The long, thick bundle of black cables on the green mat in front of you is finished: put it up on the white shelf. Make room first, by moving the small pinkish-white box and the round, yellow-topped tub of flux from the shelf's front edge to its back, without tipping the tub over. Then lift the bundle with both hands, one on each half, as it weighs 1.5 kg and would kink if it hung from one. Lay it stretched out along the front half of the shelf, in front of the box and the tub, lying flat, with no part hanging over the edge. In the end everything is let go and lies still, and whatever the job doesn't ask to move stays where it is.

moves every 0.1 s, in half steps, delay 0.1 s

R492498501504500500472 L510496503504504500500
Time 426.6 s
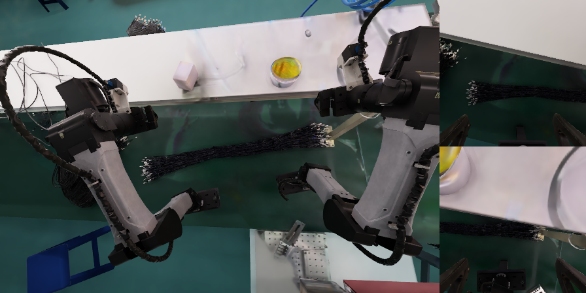C574 R563619311492587548599500516093 L422620304489588546598501521093

R482496500508502499472 L517492508506510499500
R468494501518506500485 L535482515514518499500
R458490502526508498500 L550472524522528498500
R457486506530516503500 L565464536530536497500
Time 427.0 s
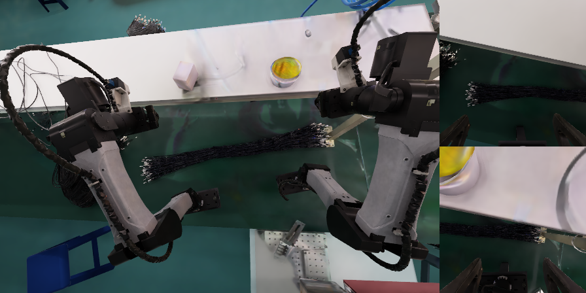C574 R559619310492586551598499518066 L424620305491587548598500518093

R460484517534522505500 L571458542534540497500
R462488527532528507500 L572458550534542497500
R459494535531532509500 L574458555536544497500
R459492539533534509500 L571458562537542495500
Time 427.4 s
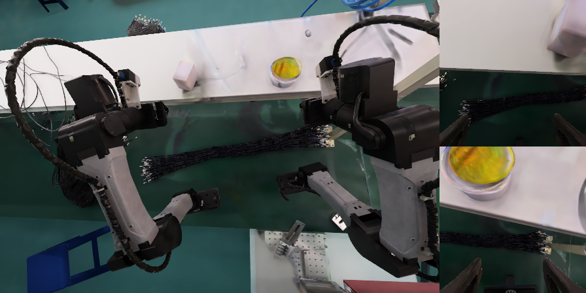C574 R548619309490578562598497519066 L434616310501581559600498500093

R465486535535536509500 L569460562534540497500
R481478531531534509500 L554460553530532497500
R490474527531532509500 L546468548526528496500
R492476523530528507500 L538476545522524498500
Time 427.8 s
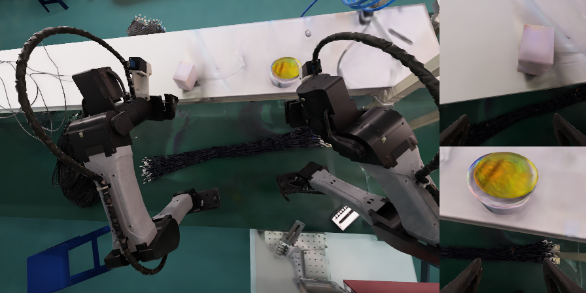C574 R540620313494569572600499510066 L443611318514571569598498483093

R488482519526524504500 L538482543518522498500
R488482517524520504500 L535484539516520497500
R494484518520520504500 L529484535514518497500
R501486514516516501500 L522486526512514497500
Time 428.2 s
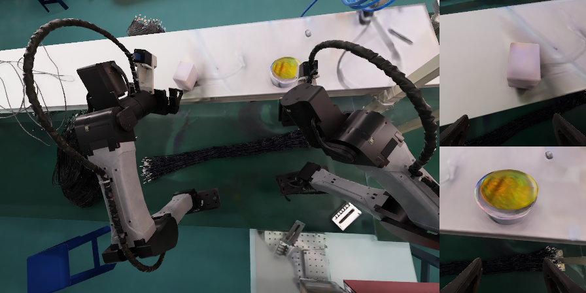C574 R536619314497563578600499505066 L446610323519568571597498476093

R501486510516514501500 L522488522512514499500
R497488508516510501500 L522488522512514499500
R493488507516510501500 L524488522512514499500
R493488507516510501500 L524488524510514497500
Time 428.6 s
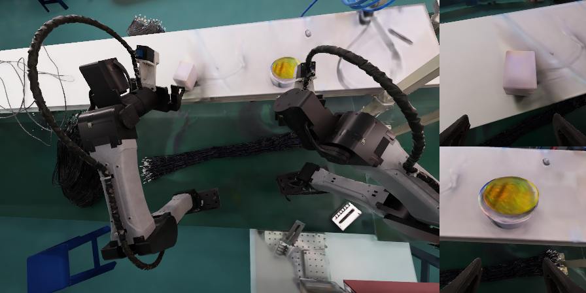C574 R535618314499559581600500502066 L448609325521565573596499472093

R497486508514510501500 L520490520510512497500
R501490506510508501500 L517492516508510499500
R507490507508508499500 L515490511508510499500
R507492507506506499500 L513490509506508499500
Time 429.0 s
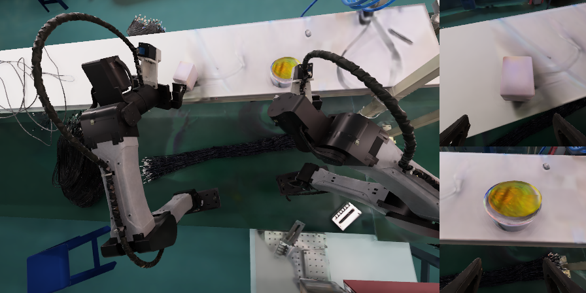C574 R533618315499556583600500501066 L449609327523564573595499470093

R506492505506506499500 L511492507506508499500
R506492505506506499500 L511492507506508499500
R504494504504504500500 L509492507504506498500
R504496502 L508496505
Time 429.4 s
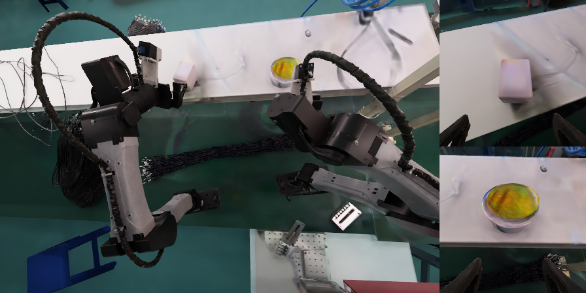C574 R534617315501555584600500499066 L450608328525563574595499468093

L504498502
hold
hold
hold
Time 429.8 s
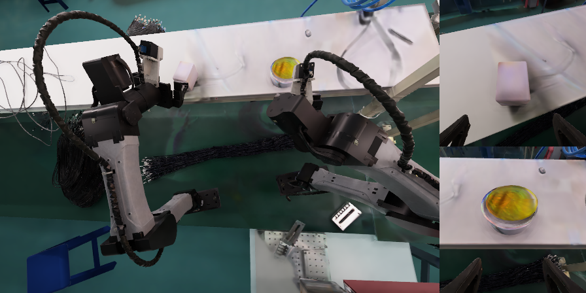C574 R534617315502554584600500498066 L451608328527562574594499467093

hold
R497512516 L505508512
R495522534 L510518527
R493524554 L514532543
R484516565500494500500 L513548553498494502500
R478504564500488502500 L509552557498492502500
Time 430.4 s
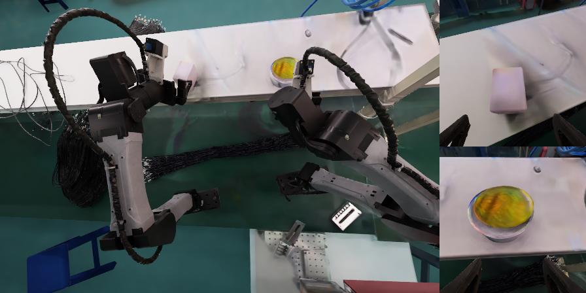C574 R536620321507554584600499493066 L454610332529561573593499464093

R473500562500486502500 L505548557500490502500
R472502564500484502500 L499540552502490500500
R476498566500486504500 L498536548502490500500
R479494578502486504500 L495524532502490502460
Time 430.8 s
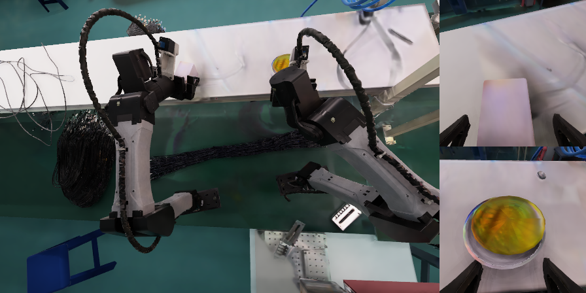C574 R536621331508555583600498492066 L457618339529562573593499464093

R478490586502486504500 L494514520502492502460
R478482592505486506500 L491506509502492502460
R476472594507486507500 L490506505500492500482
R478470596507484507500 L492510501498492500485
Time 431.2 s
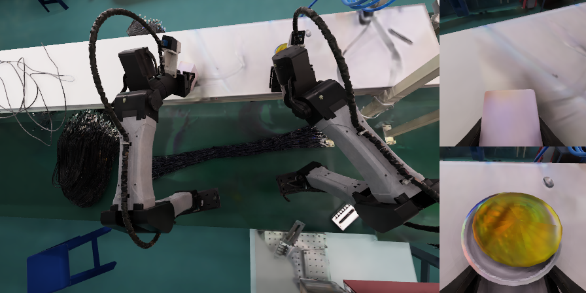C574 R536625344509557582600496492066 L457619342528561574593500464051

R478470596507484507500 L492510501498492500486
R478472592507486507500 L492510501498494502486
R477470580509486507500 L494510497
R478470568510486505500 L494510495
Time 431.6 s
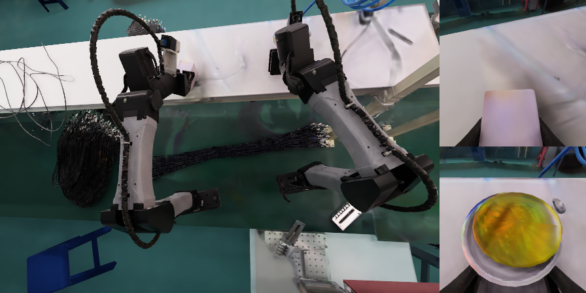C574 R536625358508558581600497493066 L457619343527560575594499466051

R480470544510488505500 L496510496
R483472539508488505500 L496504498
R483472537507490507500 L496500500
R482472541507490507500 L496496502
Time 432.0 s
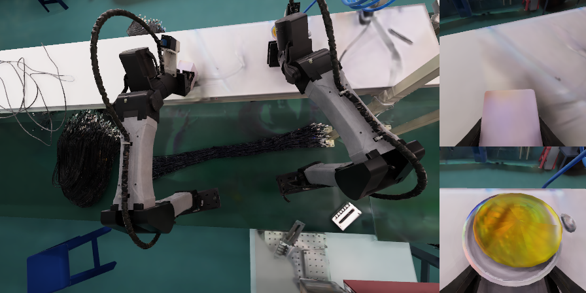C574 R536624364507557582600497494066 L457619343527560575594499467051

R483474537508490505500 L498494504
R483476531508490505500 L497492506
R484476523506490505500 L499486508
R484476519506492505500 L499480510
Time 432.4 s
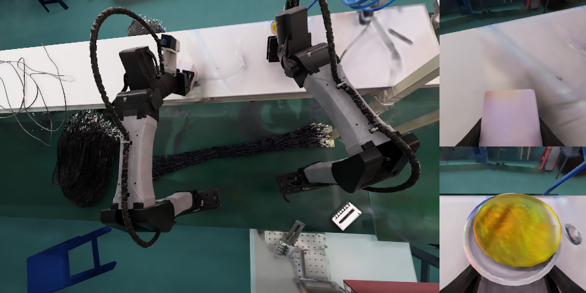C574 R535624368506557582600498494066 L456619343526561574595499468051

R485476515506492505500 L499476512
R487478511506492505500 L499474512
R487478511506492505500 L501474510
R487478509506492505500 L503474508
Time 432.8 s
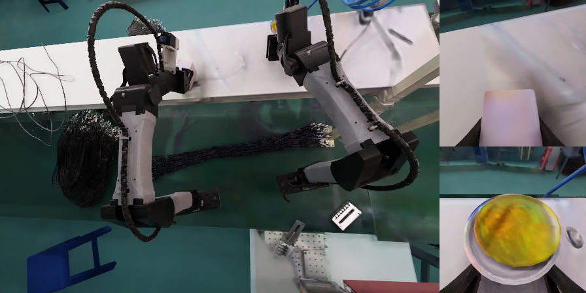C574 R535624369506557582600498495066 L456619344524564573595499469051

R487480509506492505500 L503474506506502499490
R489486507504494502500 L503476506506502499490
R494492505 L503476506506504499490
R498496504 L503474506506504499490
